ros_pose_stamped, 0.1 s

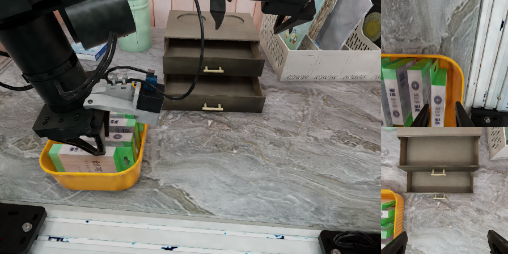R 255 -82 231, 48 9 -87, 9 -99 -6, 91. L 98 127 109, 9 -17 -98, -99 -8 -8, 30. Camera -163 -16 397, 73 3 -69, 7 -100 3
right_pose: {position: {x: 0.2554, y: -0.0823, z: 0.2310}, orientation: {x: -0.967, y: -0.036, z: -0.250, w: 0.039}}
right_gripper: {position: 0.0912}
left_pose: {position: {x: 0.0983, y: 0.1270, z: 0.1086}, orientation: {x: 0.729, y: -0.678, z: 0.091, w: 0.031}}
left_gripper: {position: 0.0301}

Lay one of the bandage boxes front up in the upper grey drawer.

right_pose: {position: {x: 0.2554, y: -0.0823, z: 0.2309}, orientation: {x: -0.967, y: -0.036, z: -0.250, w: 0.039}}
left_pose: {position: {x: 0.1076, y: 0.1314, z: 0.0940}, orientation: {x: 0.717, y: -0.693, z: 0.074, w: 0.016}}
left_gripper: {position: 0.0298}
